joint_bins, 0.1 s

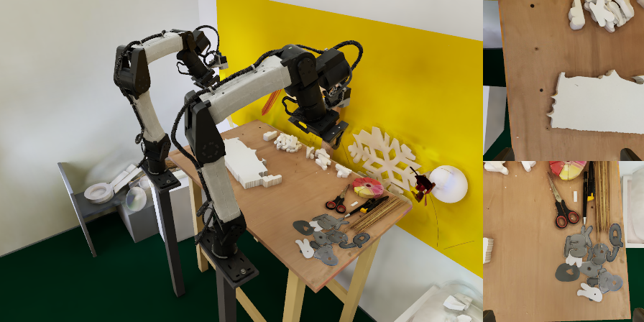R joints -13 78 98 -83 -7 -12, 281 -271 310, 46 2 -89, 2 -100 -1, 94. L joints 24 77 79 -69 23 20, 294 292 243, 49 -20 -85, -6 -98 20, 72. Camera -314 -764 740, 47 68 -56, 82 -57 0

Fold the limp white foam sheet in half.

128 128 128 128 128 128 255 134 133 121 134 137 133 160
